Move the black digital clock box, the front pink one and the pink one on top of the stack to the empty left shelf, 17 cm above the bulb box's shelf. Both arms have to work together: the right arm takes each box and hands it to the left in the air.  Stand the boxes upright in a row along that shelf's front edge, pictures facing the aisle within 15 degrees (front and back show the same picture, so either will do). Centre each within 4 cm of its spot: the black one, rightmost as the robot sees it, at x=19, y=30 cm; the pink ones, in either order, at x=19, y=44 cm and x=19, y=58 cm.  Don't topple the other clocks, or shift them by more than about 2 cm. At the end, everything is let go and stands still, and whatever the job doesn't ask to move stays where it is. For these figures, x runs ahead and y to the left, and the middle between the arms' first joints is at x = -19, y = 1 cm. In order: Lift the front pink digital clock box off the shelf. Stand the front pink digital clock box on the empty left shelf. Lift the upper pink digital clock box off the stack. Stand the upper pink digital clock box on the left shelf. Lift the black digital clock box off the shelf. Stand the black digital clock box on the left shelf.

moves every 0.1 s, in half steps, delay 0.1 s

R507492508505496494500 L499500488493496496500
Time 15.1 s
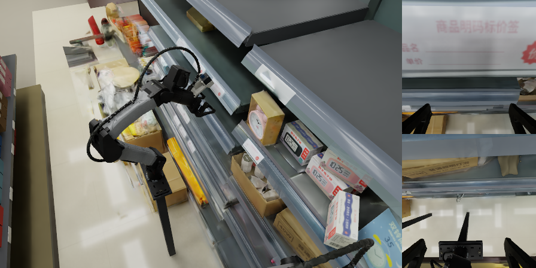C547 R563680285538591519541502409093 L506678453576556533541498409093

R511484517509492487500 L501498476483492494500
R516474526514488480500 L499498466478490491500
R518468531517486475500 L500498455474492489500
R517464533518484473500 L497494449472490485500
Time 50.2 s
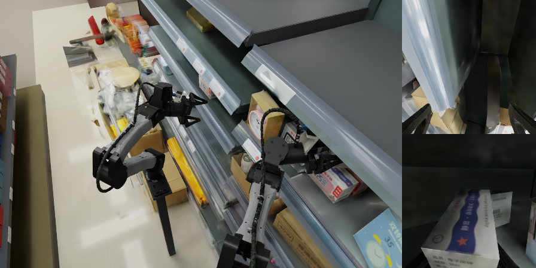C547 R592636361598479497498502400060 L501686451591531528529405510092

R470476536490474463490 L519478427503504490500
R466478536488472462490 L515474436504502488500
R459472535489470461490 L514468442504502488500
R450472535489468461490 L512464450503500486500
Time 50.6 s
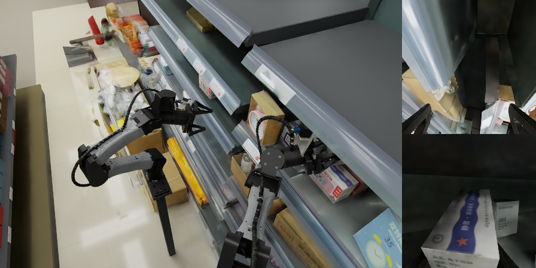C547 R590635363594468506505499400060 L506684435595527517527404506092

R442468533489464461490 L514458455504500484500
R437472531489462465490 L512450454504500479500
R434476529489460469490 L512444454505500478500
R433486526488458476490 L512438454504500475500
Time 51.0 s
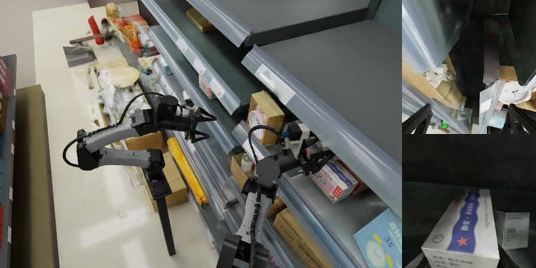C547 R585633365588457519518494402060 L510682422597525507525403503092

R433496526487458482490 L511436456502500474500
R432508528487458491490 L512432454500498473500
R434518532484458496490 L515432449498500474500
R434528532482456504490 L514430442496500473500
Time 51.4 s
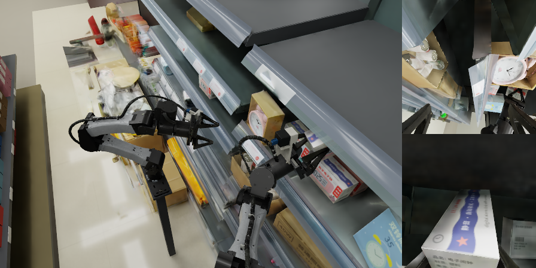C547 R576632364582453533532490406060 L512677410598518497518402499092

R435538530480456508490 L513424439494500472500
R432544528479454510490 L507420429491502473500
R430550527480454512490 L505420424490502475500
R428554526478452516490 L502422425489502477500
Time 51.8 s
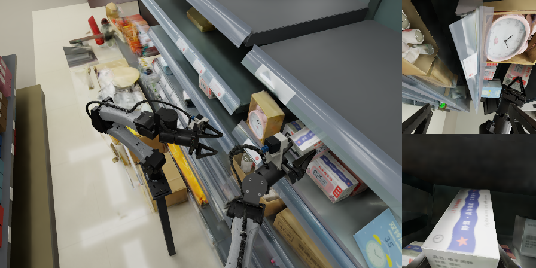C547 R567634363577459549548487413060 L514673394598512486512401497092

R426558525477452518490 L502426427489502478500
R424562522478452520490 L499432436488502480500
R422566521477450522490 L497436440489502481500
R417570518477450524490 L494440450490502484500
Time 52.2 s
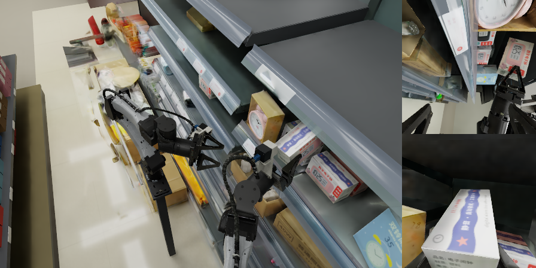C547 R557638361569469565565486425060 L515669378597508478507400497092

R414574514476448526490 L494444454492502485500
R410574510476448526490 L494450463493502487500
R410574508477446527490 L492456467495502488500
R411574506477448527490 L493458483494500490500
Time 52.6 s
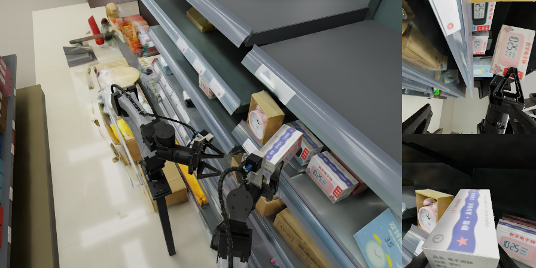C547 R545644359556481581581490442060 L515667369596505474504400497092

R411574506477448527490 L494458495494498490500
R418572507479452528490 L496460507493496492500
R425568506480456526490 L495462509495496493500
R441566510482462522490 L494462508495496493500
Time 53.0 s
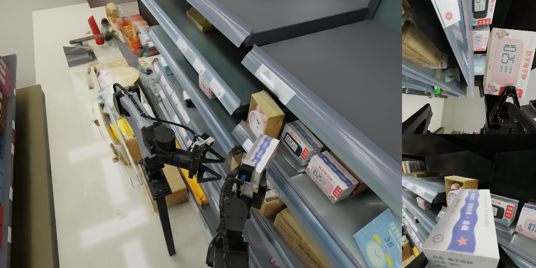C547 R534650356539494592592497461060 L515668366596505473504400496092

R452564511483468520490 L494462508495498493500
R466558514486476515490 L495470506496498494500
R479550514487484512490 L496482507
R486534513494488508490 L498492504
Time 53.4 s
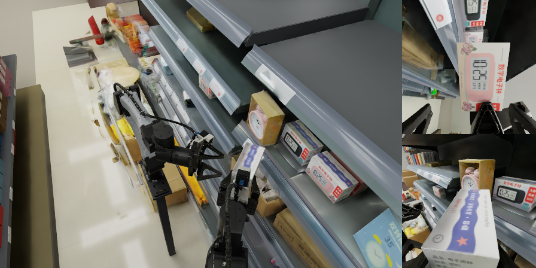C547 R528658355527504596596503472060 L515664366597502474502400498092

R489520512497492505490
R492510512501494503490
R492504512502494501490
R494504512502494501490
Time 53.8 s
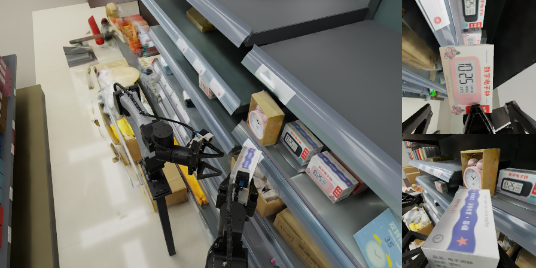C547 R528661356526508596596504474060 L515663367597502474501400498092

R494504512502494501490
R495502511
R497500510
R499496506
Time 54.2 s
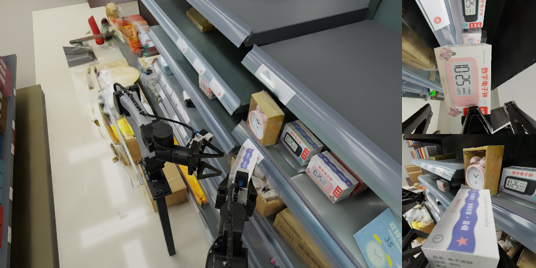C547 R527662356523509597597505476060 L515663367597502474501400498092

R501494503
R502494501
R502496501
hold
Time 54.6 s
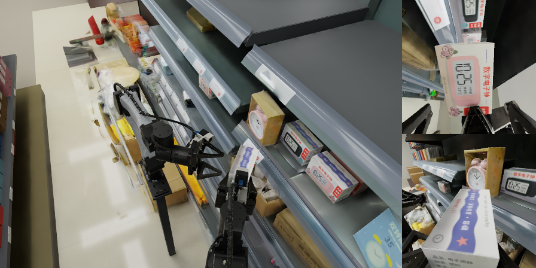C547 R527662357523507597597505477060 L515663367597502474501400498092

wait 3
R493500501500498500490
R483500503500494500490
R473500504500492500490
R467500503500488500490
R462500503500488500490
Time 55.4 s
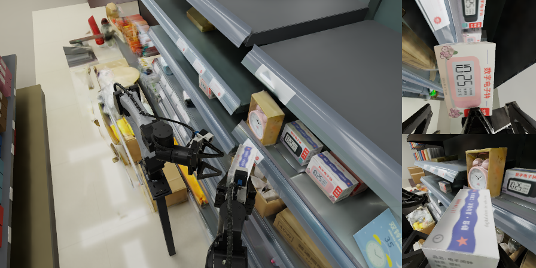C547 R525662357521507598598505479060 L515663367597502474501400498092

R467500503500490500490
R474500502500492500490
R479500501500492500490
R479500501500494500490
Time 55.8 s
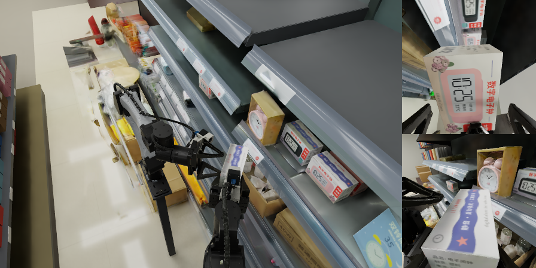C547 R521662358515507599599505484060 L515663367597502474501400498092

R479500501500494500490
R477500502500492500490
R479500501500492500490
R484500501
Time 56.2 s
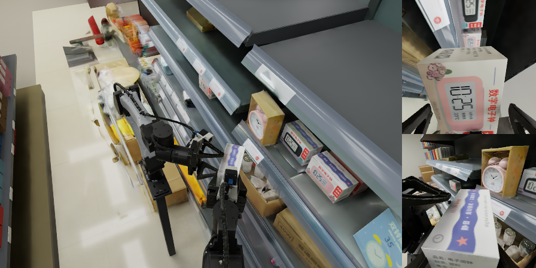C547 R518662358513507599599505487060 L515663367597502474501400498092

R487500500
R489500499
R491500500
R491500500
R491500500
R491500500
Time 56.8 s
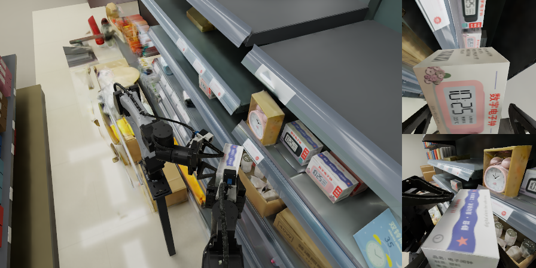C547 R517662358511507599599505488060 L515663367597502474501400498092

R496500500
hold
hold
hold
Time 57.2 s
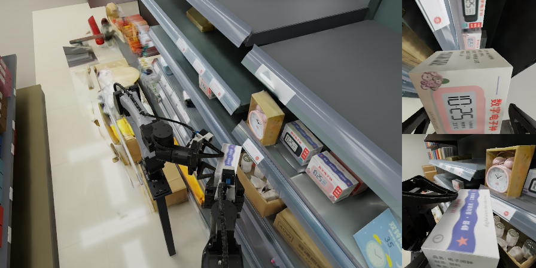C547 R516662358510507599599505489060 L515663367597502474501400498092

L500500500498500499465
L500500500500500500465
R501506498 L500496500498500499481
R501504498 L500498500498500499484
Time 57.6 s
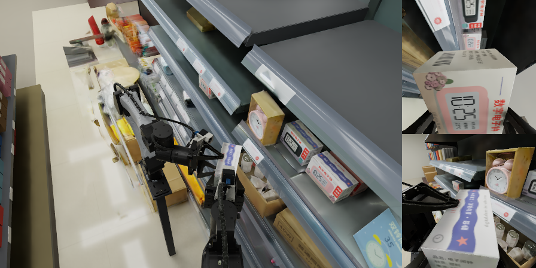C547 R516661358510506599599505489060 L515663367597502475501400497075

R500504500 L500498500498500499484
R500504500 L500498500498500499484
R501504498498502499534
R500504500498502499534
R500506500498500499526
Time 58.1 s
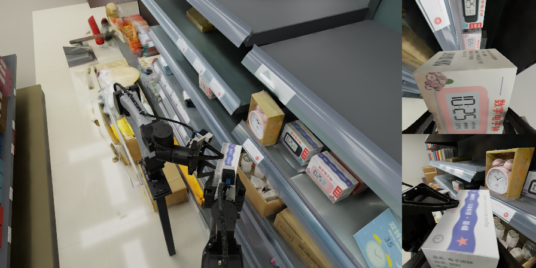C547 R516661358510506599599505489079 L515663367597502475501400497074

R500510500
R500510500
R502510501
R502510501
R500510491
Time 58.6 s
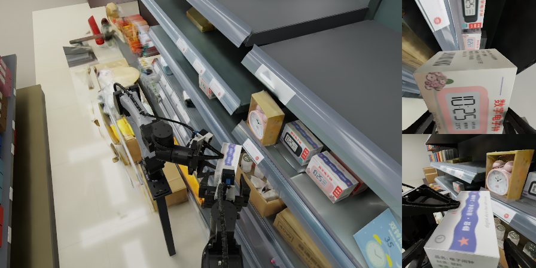C547 R516660358510505599599505490092 L515663367597501475501400498074

R498508481
R497508462
R494508450
R493512434494502499500 L494520520504502506490
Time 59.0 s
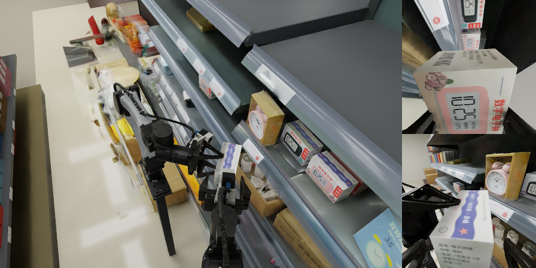C547 R516659354510504599599505490092 L515663367597501475500400498074

R493516427491502500500 L487538538506502510490
R495516457489496495500 L482550562507502513490
R496518494486490488500 L480554578507498513490
R497520519486488488500 L486546562508498511490
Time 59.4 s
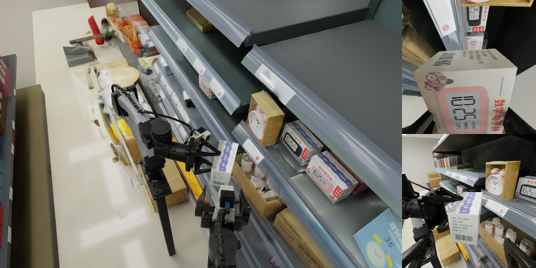C547 R514656343508500600600505492092 L512666373596503474502400499074

R499510529488482485500 L485548560508498511490
R499490529493478483500 L483548563507498513490
R498480521497480483500 L487552552509498513490
R502474526498478481500 L482550553507500513490
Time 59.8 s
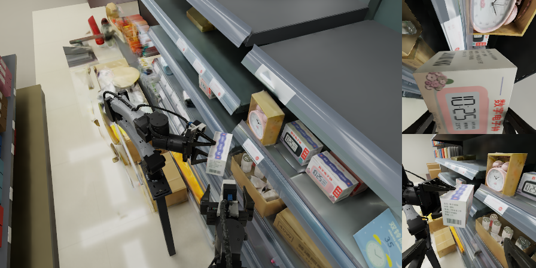C547 R517659347505507600600499495092 L509669385597504477504400500074

R513472531498478479500 L478554556505500512490
R516474526500482482500 L483546545505500512490
R522474532499482479500 L481542546503498511490
R531474536498480477500 L482540545502500510490
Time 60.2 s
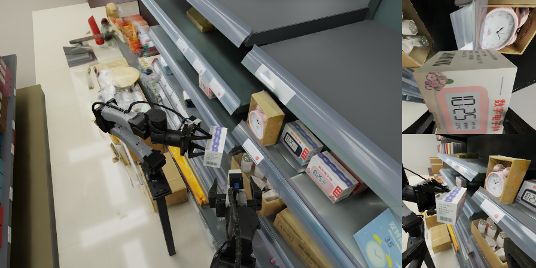C547 R521658352500510599600492501092 L506673395598506482506400500074

R531466532501484480500 L482536540501500507490
R540470536501484480500 L485530546502494505490
R542476537499482479500 L487526543502494505490
R539472529501484480500 L489524535502496505490
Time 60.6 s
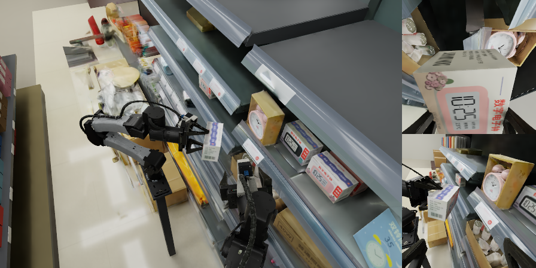C547 R529657359496515599599485506092 L504677404599507488507400502074

R545466530501486480500 L490520542503492504490
R546472533501484480500 L490518537503494504490
R540478527499486484500 L493516526504496502490
R545486530498486486500 L493514530505494503490
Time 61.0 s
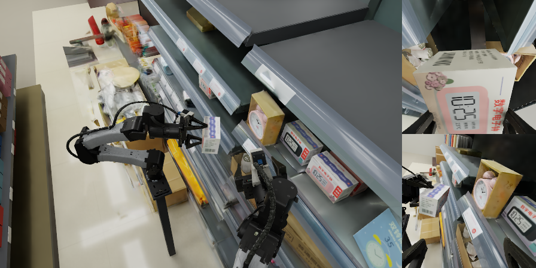C547 R539653364494515599597477509092 L503679415600508500508400504074

R549486532497486487500 L494514533505494503490
R539486525498488490500 L493510530506494501490
R537492524497490492500 L493508537506492501490
R535494520495488493500 L494506533506496501490
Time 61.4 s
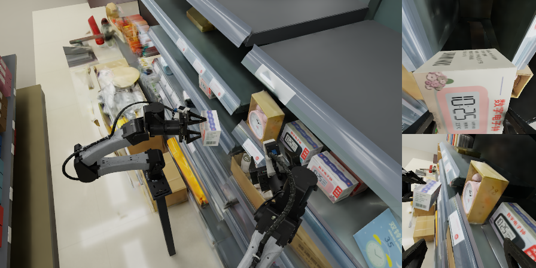C547 R548651369492516598595472513092 L502680423599509510509400504074

R544488525496488494500 L491506558509486500490
R548492525496490494500 L491508570509484500490
R535500520495490497500 L492508568511488501490
R526502515496490500500 L493502566513490502490
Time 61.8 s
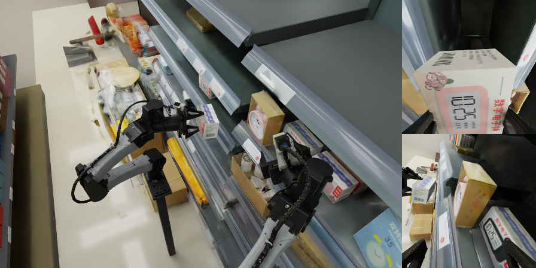C547 R555649373489517598594469516092 L499682435596510525509401505074

R522500514496492500500 L494498564513492502490
R523500512497492501500 L493500566512490504490
R525500513496494503500 L491504574509488505490
R523502512496494503500 L490508571507486504490
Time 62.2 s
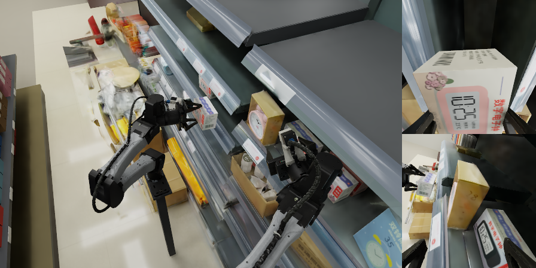C547 R559648376487517598593468518092 L497684448592512536511401506074

R525502513495494504500 L498508571506488505490
R527500514495494506500 L503508569507488508490
R528500515494494508500 L514506565506492510490
R528504515493496510500 L520502566506490510490
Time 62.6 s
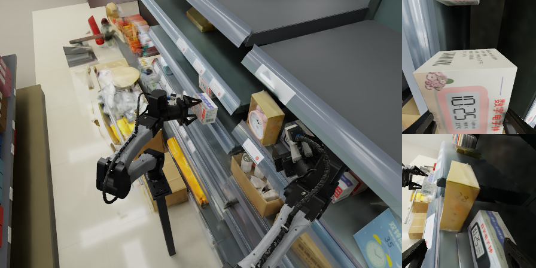C547 R563647378486518597593468519092 L497688459589518542515402510074

R525504513494496512500 L528492559508492511490
R525504513493496514500 L535478554511494510490
R523502512494496517500 L540470550512496511490
R523502512494496521500 L540472550511496510490
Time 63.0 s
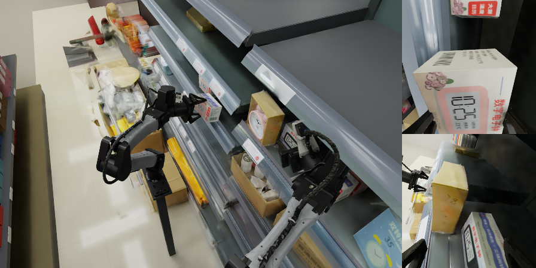C547 R567645381485518597593470520092 L502693467586527542522404516074

R521504511493496523500 L540476545509496509490
R521502511493496526500 L539482542506496510490
R521504511494498524500 L540478541508496511490
R520506508494498524500 L540482541505496512490
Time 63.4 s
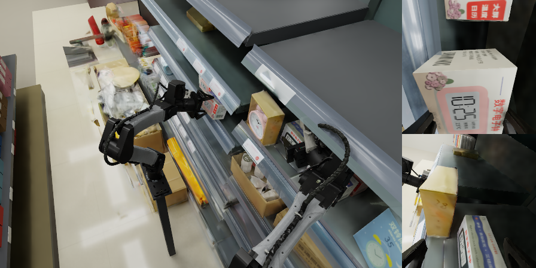C547 R571643383483518597595476521092 L510695473584534541529406519074

R520510508494498520500 L538484540505496512490
R520510508495498518500 L537488537503498513490
R515512506494498515500 L535486532503498511490
R510514503495498513500 L532484525503500508490
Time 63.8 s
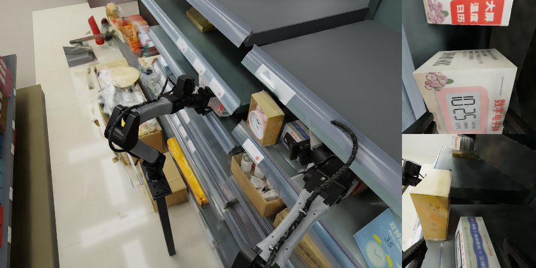C547 R573643384482517597596481521092 L517695478582540541534408520074

R506512501495498511500 L526484520504500506490
R504512500495498509500 L517490515
R506512501495498509500 L510498512
R506510501495498509500 L506502510
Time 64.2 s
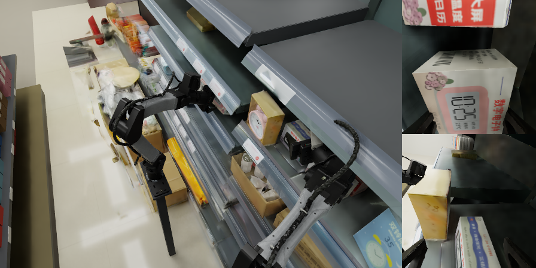C547 R573643384482517597596483521092 L521695481581542540537409521074

R506510501496498507500 L504506509
R504508500497498505500 L503510508
R500506500 L502516505
L501516503
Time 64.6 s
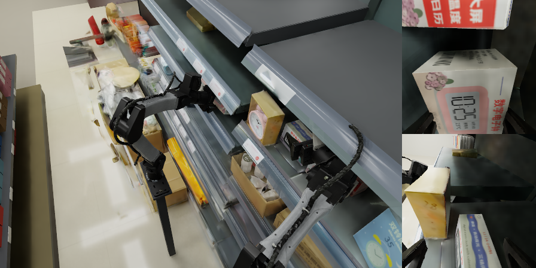C547 R574645384480518596597487522092 L521695481581542541537409520074

L501516503
L499514502
L499514502
L499514502
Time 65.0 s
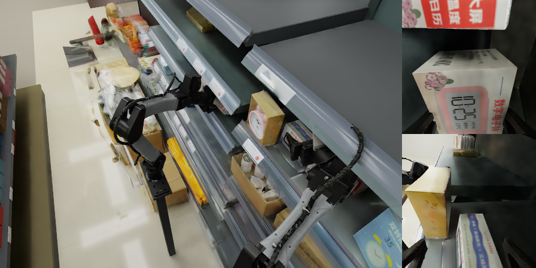C547 R574645384480518596597487523092 L522695482582541541536409519074

L499514502
L499514502
L497512501
L498512499
L498512499
